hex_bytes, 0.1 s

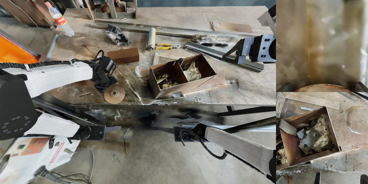R 358 243 226, 0 86 51, 100 0 -1, 94. L -215 539 252, -11 98 14, 75 -1 66, 80. Camera 554, -2 93 36, 100 2 0

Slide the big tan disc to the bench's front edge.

8008008008008008000007CA8047FA7FE8037F22C0
